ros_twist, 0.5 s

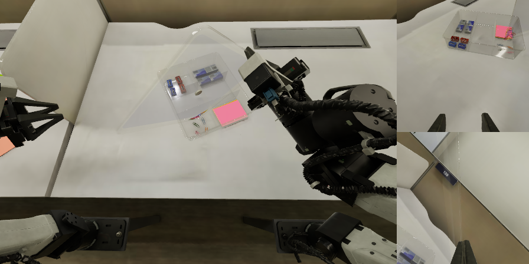R 322 -91 320, 82 54 18, 27 -66 70, 1. L 277 357 190, 55 -72 -42, -79 -61 2, 34. Camera 64 -2 552, 41 2 -91, 1 -100 -2

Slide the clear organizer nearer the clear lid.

right_twist: {linear: {x: -0.048, y: -0.029, z: -0.024}, angular: {x: 0.11, y: -0.18, z: 0.00}}
right_gripper: {position: 0.000}
left_twist: {linear: {x: 0.000, y: 0.000, z: 0.000}, angular: {x: 0.00, y: 0.00, z: 0.00}}
left_gripper: {position: 0.035}
